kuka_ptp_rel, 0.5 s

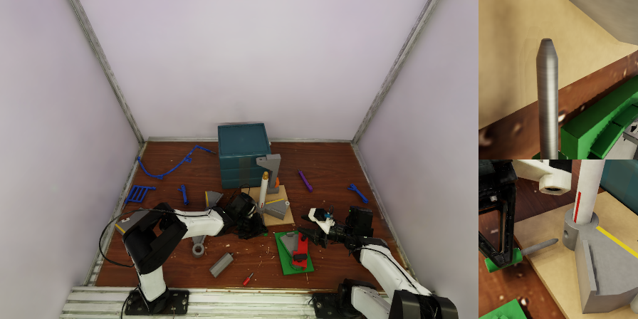R joints -9 59 18 -9 -63 -49, 233 -187 113, 43 83 -36, 90 -44 6, 44. L joints -49 103 52 1 24 -62, 235 -53 38, 8 -70 -71, 8 -70 71, 14. Camera -110 35 874, 64 1 -77, 2 -100 0

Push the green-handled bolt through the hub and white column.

L: PTP_REL {A1 0.78, A2 0.79, A3 0.45, A4 0.88, A5 -1.25, A6 0.01}
L: GRIP(0.0)
